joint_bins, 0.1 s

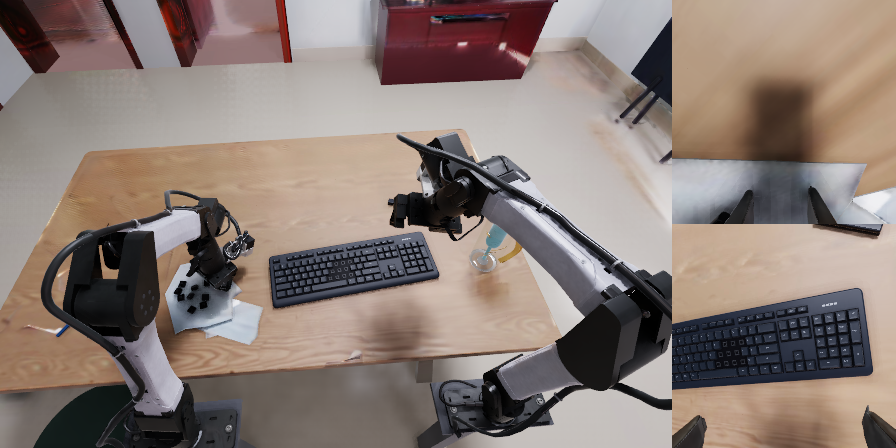R joints 20 84 81 -61 -3 26, 322 -180 214, 40 21 -89, -3 -97 -24, 91. L joints -6 110 69 -53 1 38, 323 275 15, -4 0 -100, -70 -72 2, 29. Camera -122 11 798, 61 -4 -79, -7 -100 -1

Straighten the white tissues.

128 128 128 128 128 128 255 128 130 131 127 128 126 84
